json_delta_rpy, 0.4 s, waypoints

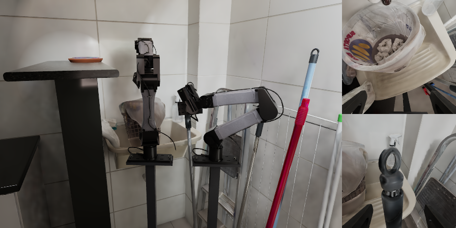R 204 -32 198, 97 5 -24, 7 -99 9, 73. L 279 196 300, 45 0 -89, 0 -100 0, 92. Camera -948 10 476, 96 4 -26, 5 -100 0

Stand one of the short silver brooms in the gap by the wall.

{"right": {"position": {"x": 28.7, "y": 12.9, "z": -17.4}, "rotation": {"roll": 1.6, "pitch": -4.8, "yaw": 1.9}, "grip": 0.78}}
